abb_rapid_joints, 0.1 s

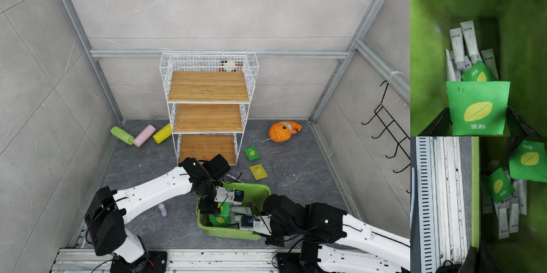R joints 66 48 46 -58 -6 -19, 70 -105 160, 11 50 -86, 99 -8 8, 3. L joints -54 89 74 -61 15 43, 158 18 153, -7 -34 -94, -99 15 2, 64. Camera -129 59 883, 65 1 -76, 1 -100 0
T_ROB_R: MoveAbsJ [65.6,47.8,45.8,-58.0,-5.8,-19.5], vmax, fine, tool0;
T_ROB_R: g_MoveTo 2.9;
T_ROB_L: MoveAbsJ [-53.7,89.5,74.0,-61.1,15.0,43.2], vmax, fine, tool0;
T_ROB_L: g_MoveTo 63.8;

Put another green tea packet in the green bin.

T_ROB_R: g_MoveTo 0.0;
T_ROB_L: MoveAbsJ [-53.7,88.8,73.5,-60.5,15.4,44.1], vmax, fine, tool0;
T_ROB_L: g_MoveTo 87.8;
